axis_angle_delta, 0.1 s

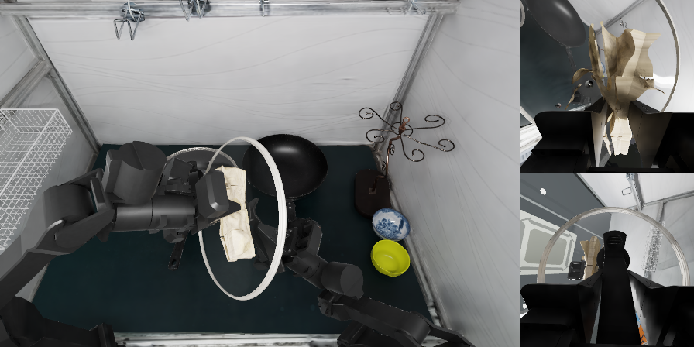R 166 -69 358, 29 77 58, 18 54 -82, 26. L 157 -20 446, 33 -80 -50, -15 -57 81, 19. Camera -136 -66 890, 65 -2 -76, -2 -100 0

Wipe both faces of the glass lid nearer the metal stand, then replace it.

right position: 0.8 0.4 0.1; rotation: -0.38 -0.41 -0.83 3.8; gripper: 0.0
left position: -0.2 1.6 0.1; rotation: 0.81 -0.59 0.03 0.5; gripper: 0.0
